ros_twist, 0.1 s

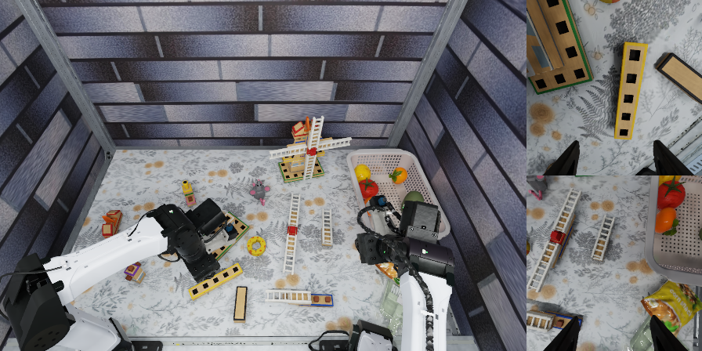R 216 -326 206, 57 10 -82, 16 -99 0, 61. L 197 99 115, 7 -9 -99, -82 -58 0, 66. Camera -120 -59 874, 64 0 -77, 0 -100 0

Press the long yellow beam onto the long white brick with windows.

right_twist: {linear: {x: 0.000, y: 0.000, z: 0.000}, angular: {x: 0.00, y: 0.00, z: 0.00}}
right_gripper: {position: 0.060}
left_twist: {linear: {x: -0.034, y: -0.001, z: -0.051}, angular: {x: -0.10, y: -0.10, z: -0.14}}
left_gripper: {position: 0.066}
